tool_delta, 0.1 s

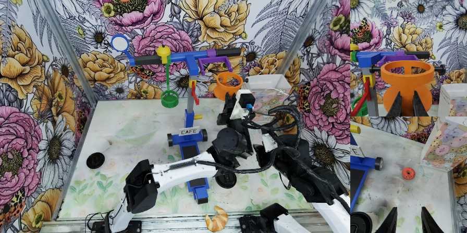R 325 592 348, -7 59 81, 95 -20 23, 34. L 182 405 423, -5 -25 97, 100 0 5, 16. Camera 860, 0 77 64, 100 0 0

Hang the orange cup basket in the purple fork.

R482503510511481510499 L503490506511505505484
